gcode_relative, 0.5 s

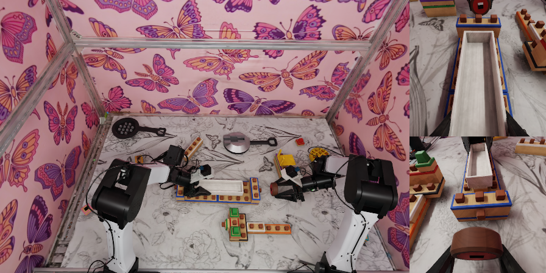R 309 -217 49, -1 90 -44, 99 -4 -9, 51. L 322 49 44, -2 -84 -54, -100 2 0, 52. Camera -116 71 879, 64 -1 -77, 0 -100 1

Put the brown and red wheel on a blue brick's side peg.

T1 G91 G1 X0.0 Y10.3 Z-18.8 A-0.1 B0.1 C-0.1 S36.3
T2 G91 G1 X0.0 Y0.0 Z-0.6 A0.0 B0.0 C0.0 S37.4
